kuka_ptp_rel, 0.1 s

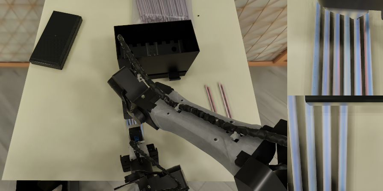R joints 42 109 69 -33 11 34, 320 14 33, 35 5 -94, 11 -99 -1, 23. L joints -71 100 34 -10 -58 -74, 219 26 26, 85 14 -52, 17 -98 2, 4. Camera 111 28 641, 37 -5 -93, -3 -100 4

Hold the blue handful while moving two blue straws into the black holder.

R: GRIP(24.0)
L: PTP_REL {A1 0.05, A2 0.60, A3 0.09, A4 -0.08, A5 0.02, A6 0.08}
L: GRIP(3.5)
